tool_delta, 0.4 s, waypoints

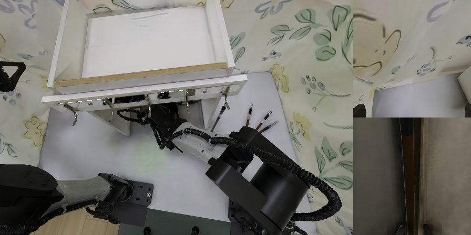R -73 597 257, -7 67 74, -6 -74 67, 16. L -460 307 257, 11 55 83, 99 0 -14, 94. Camera 614, -7 94 33, 100 7 0

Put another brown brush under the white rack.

R431441387523471545506 L500500500
